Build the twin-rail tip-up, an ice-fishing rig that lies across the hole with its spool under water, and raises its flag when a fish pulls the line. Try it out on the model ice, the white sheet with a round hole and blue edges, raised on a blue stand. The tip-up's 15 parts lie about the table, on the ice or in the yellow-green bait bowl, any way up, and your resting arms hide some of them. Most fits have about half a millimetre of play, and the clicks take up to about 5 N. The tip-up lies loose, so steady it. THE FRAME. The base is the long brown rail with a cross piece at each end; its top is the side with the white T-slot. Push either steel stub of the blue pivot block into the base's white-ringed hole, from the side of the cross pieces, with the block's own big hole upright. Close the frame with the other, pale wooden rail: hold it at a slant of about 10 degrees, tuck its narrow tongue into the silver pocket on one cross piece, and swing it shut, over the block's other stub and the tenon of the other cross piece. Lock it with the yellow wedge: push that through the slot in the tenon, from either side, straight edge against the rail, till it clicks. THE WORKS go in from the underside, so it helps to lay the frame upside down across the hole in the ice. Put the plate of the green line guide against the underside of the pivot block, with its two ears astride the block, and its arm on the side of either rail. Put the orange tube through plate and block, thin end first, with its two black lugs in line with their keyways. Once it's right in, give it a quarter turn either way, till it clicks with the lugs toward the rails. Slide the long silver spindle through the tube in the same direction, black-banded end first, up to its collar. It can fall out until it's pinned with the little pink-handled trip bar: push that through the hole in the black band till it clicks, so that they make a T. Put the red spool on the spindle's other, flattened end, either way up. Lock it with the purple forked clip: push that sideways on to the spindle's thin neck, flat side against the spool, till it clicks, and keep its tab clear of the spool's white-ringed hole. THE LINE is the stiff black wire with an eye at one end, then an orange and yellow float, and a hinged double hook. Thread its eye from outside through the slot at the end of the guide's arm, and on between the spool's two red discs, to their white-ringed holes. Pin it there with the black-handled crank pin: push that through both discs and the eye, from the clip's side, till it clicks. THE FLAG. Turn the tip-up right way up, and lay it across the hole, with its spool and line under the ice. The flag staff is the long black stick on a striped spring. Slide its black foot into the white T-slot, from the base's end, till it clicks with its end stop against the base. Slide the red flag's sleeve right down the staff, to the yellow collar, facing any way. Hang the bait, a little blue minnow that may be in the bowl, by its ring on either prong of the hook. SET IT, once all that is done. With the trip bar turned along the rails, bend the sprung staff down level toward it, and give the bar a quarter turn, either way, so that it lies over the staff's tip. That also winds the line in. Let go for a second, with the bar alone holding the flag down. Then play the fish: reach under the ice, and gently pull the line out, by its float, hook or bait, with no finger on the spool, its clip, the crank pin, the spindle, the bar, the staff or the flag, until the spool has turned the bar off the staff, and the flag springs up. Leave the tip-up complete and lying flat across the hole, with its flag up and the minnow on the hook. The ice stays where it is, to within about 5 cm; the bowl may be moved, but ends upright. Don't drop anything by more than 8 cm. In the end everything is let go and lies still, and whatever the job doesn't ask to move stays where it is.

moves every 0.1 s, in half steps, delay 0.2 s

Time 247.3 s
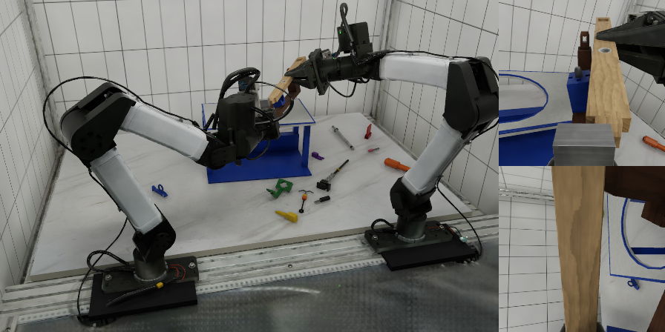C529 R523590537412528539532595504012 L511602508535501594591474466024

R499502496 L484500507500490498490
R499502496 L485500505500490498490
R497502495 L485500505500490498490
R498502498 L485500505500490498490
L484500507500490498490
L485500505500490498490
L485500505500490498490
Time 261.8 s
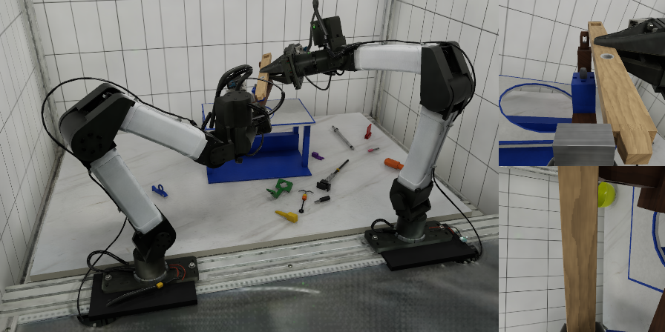C529 R507589541408528526531594510012 L502600511517498598594470483024

R495512497 L547514484498526510490
R495512497 L547514484498526510490
R495512497 L547514484498526508490
R495512497 L547514484498526510490
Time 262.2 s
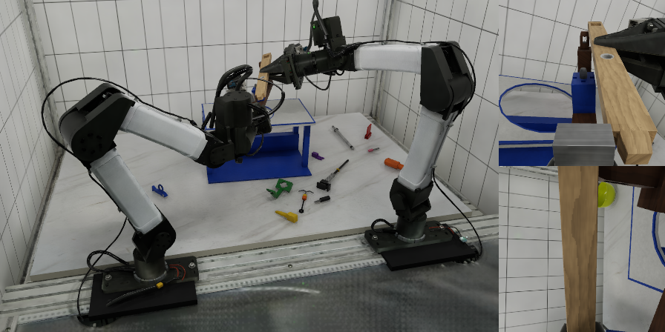C529 R507589541408528526532594510012 L502600511517498598594470483024

R495512497 L547514484498526510490
R495512497 L547514484498526510490
R495514497 L547514484498526510490
R495512497 L547514484498526510490
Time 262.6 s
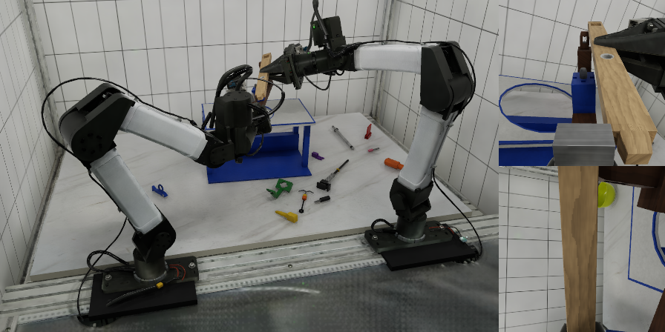C529 R507589541408528526532594510012 L502600511517498598594470483024

R495512497 L547514484498526510490
R495512497 L547514484498526510490
R495514497 L547514484498526510490
R495514497 L547514484498526510490
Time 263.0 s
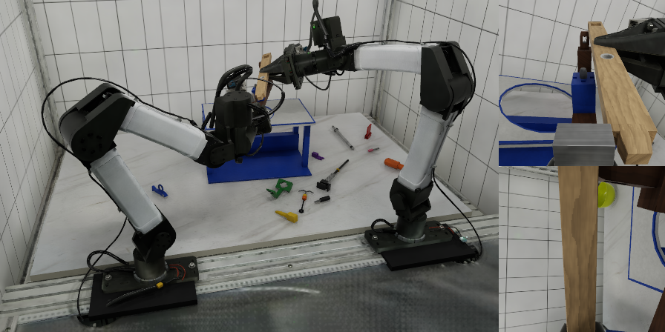C529 R507589541408528526532594510012 L502600511517499598594470483024

R495514497 L547514484498526510490
R495514497 L547514484498526510490
R495514497 L547514484498526510490
R495514497 L547514484498526510490
R495514497 L547514484498526510490
R495514497 L547514482498526510490
R495514497 L547514484498526510490
R495514497 L547514484498526510490
R495514497 L547514484498526510490
R495514497 L547514484498526510490
R495514497 L547514484498526508490
R495514497 L547514482498526510490
R495514497 L547514484498526510490
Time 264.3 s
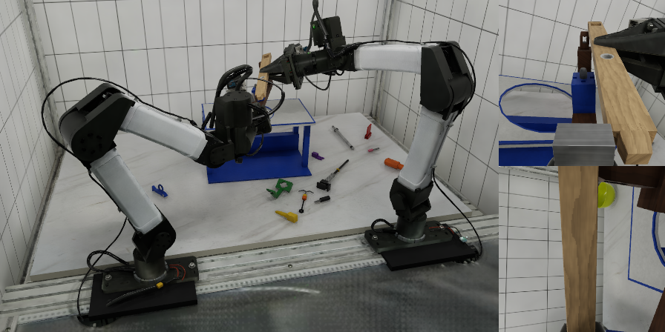C529 R506589541408528527532594510012 L502600511517499598594470483024

R495514497 L547514484498526510490
R495514497 L547514484498526510490
R495514497 L547514484498526510490
R495514497 L547514482498526510490
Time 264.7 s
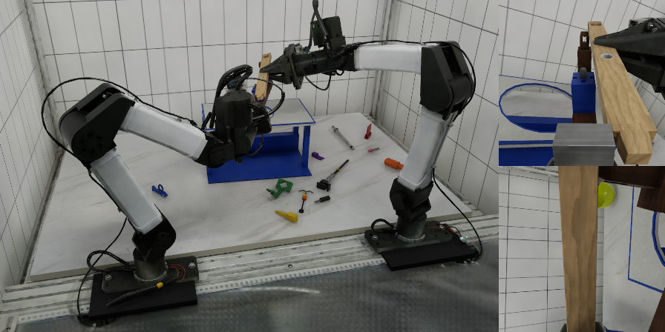C529 R506589541408528527532594510012 L502600511517499598594470483024

R495514497 L547514482498526510490
R495514497 L547514484498526510490
R495514497 L547514484498526510490
R495514497 L547514484498526510490
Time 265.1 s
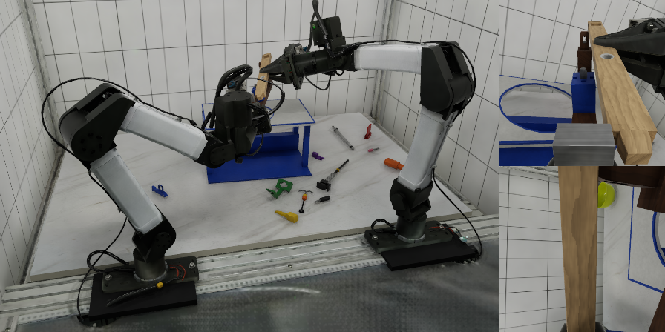C529 R506589541408528527532594510012 L502600511517499598594470483024

R495514497 L547514482498526510490
R495514497 L547514484498526510490
R493514496496504501490 L547514484498526510490
R492512498498506502490 L547514482498526510490
R492512498498506502490 L547514482498526510490
R493512496496504501490 L549514482498526510490
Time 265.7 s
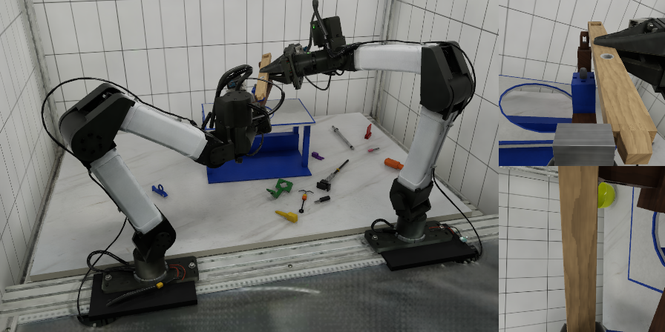C529 R506589541408528527531594510012 L502600511517499599594470483024

R495512497 L549514482498528510490
R495512497 L549514482498528510490
R495512497 L549514482498528510490
R495514497 L549514482498528510490
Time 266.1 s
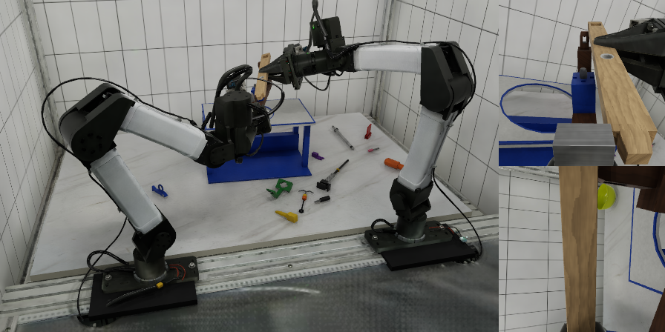C529 R506589541408528528531594510012 L502600511517498599594470484024

R495512497 L549514482498528510490
R495512497 L549514482498528510490
R495512497 L549514482498528510490
R495514497 L549514482498528510490
R495514497 L549514482498528510490
R495514497 L549514482498528510490
R495514497 L549514482498528510490
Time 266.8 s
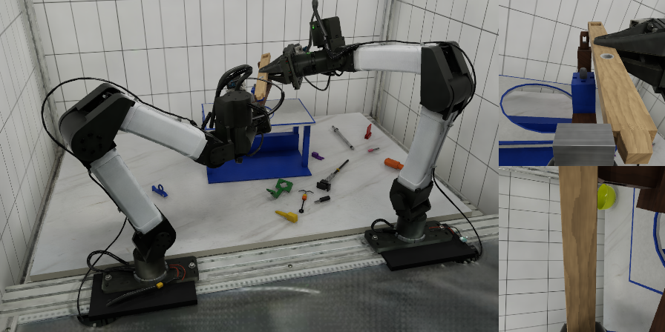C529 R506589541408528528531594510012 L502600511517498599594470484024

R495514497 L549514482498528510490
R495514497 L549514482498528510490
R495514497 L549514482498528510490
R495514497 L549514482498528510490
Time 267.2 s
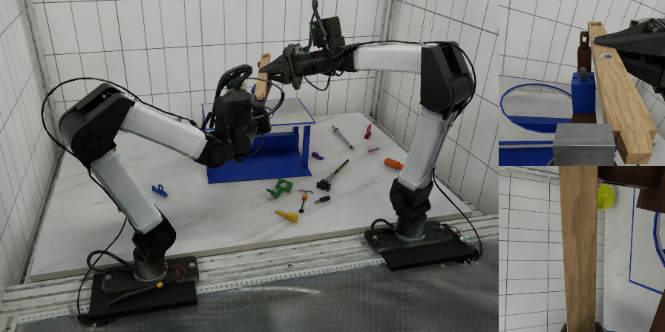C529 R506589541408527528531594510012 L502600511517498599594470484024

R497516495 L547514484498526508490
R500516498 L531514491498516508490
R500514500 L525514491498512508490
R502512500 L518514494498510508490
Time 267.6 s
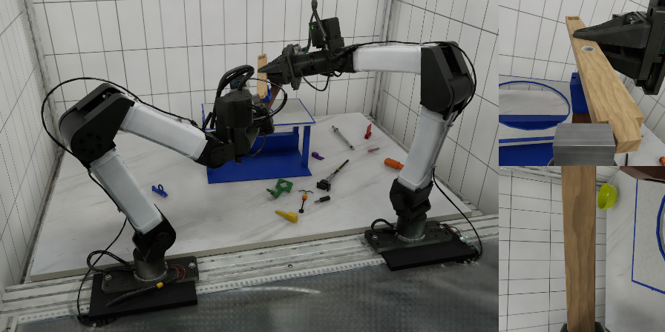C529 R505589541408527527530595510012 L506600510525498597592470476024

R503512503 L513514497498506508490
R503512503 L511514496498506508490
R503512503 L509514498498504508490
R503514503 L509514498498504508490
